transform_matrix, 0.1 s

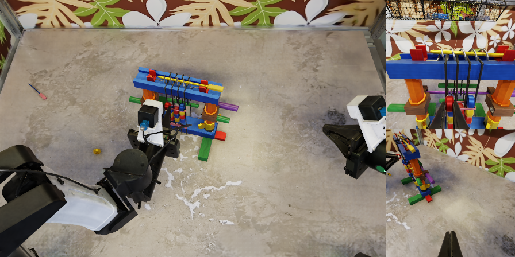R 277 -265 186, 69 60 -41, 66 -75 0, 0. L 340 63 156, 97 -24 -2, -24 -97 1, 9. Camera -6 -5 720, 48 1 -88, 1 -100 -1
right matrix: 0.310 0.659 0.686 0.277 0.270 -0.752 0.601 -0.265 0.912 -0.001 -0.411 0.186; gripper: 0.000
left matrix: 0.024 -0.244 0.969 0.340 0.007 -0.970 -0.244 0.063 1.000 0.013 -0.022 0.156; gripper: 0.009

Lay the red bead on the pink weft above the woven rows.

right matrix: 0.310 0.659 0.685 0.277 0.269 -0.752 0.602 -0.265 0.912 -0.002 -0.411 0.185
left matrix: 0.036 -0.250 0.968 0.340 -0.006 -0.968 -0.250 0.061 0.999 0.003 -0.036 0.149; gripper: 0.000
